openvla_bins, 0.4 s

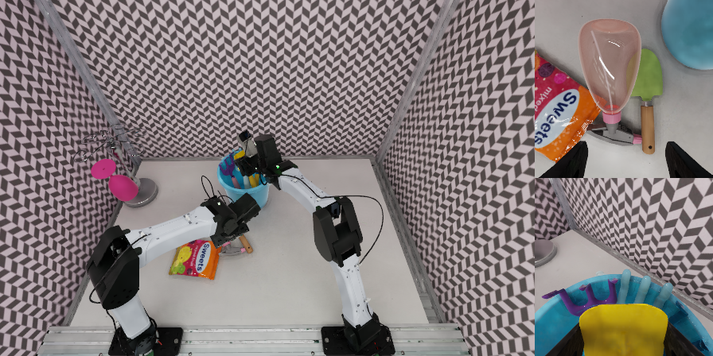R -88 -74 933, -58 -22 78, 75 -51 42, 67. L -132 181 848, -14 28 95, 86 -43 26, 70. Camera 881, -1 -64 -77

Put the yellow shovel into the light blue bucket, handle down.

128 134 135 130 128 128 154 128 128 128 128 128 127 192
